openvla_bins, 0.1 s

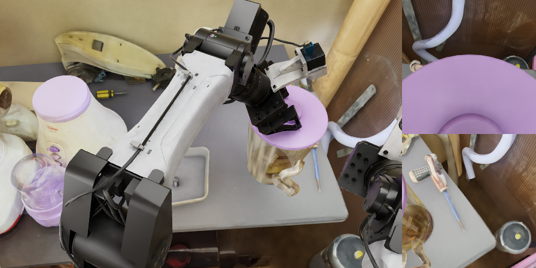R 260 50 508, 27 -11 96, 88 42 -20, 42. L 160 -45 616, 71 28 64, 17 81 -56, 71. Camera 701, 1 -55 -84

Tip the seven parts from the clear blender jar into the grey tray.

128 128 128 128 128 128 113 128 128 128 128 128 128 194
